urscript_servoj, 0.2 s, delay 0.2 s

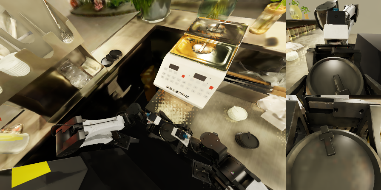R joints 51 48 27 -8 -24 -13, 129 -38 186, 18 88 -44, 98 -20 -1, 89. L joints -43 76 25 50 60 -1, 133 -11 227, -22 -98 -1, -98 22 3, 93. Camera 68 12 728, 39 27 -88, 31 -94 -15
servoj([0.8917, 0.8400, 0.4758, -0.1452, -0.4247, -0.2239]) # right
rq_move(14) # right
servoj([-0.7484, 1.3280, 0.4305, 0.8735, 1.0442, -0.0120]) # left
rq_move(3) # left

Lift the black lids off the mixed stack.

servoj([0.8917, 0.8400, 0.4758, -0.1471, -0.4250, -0.2239]) # right
rq_move(28) # right
servoj([-0.7657, 1.3329, 0.4349, 0.8793, 1.0088, -0.0148]) # left
rq_move(0) # left
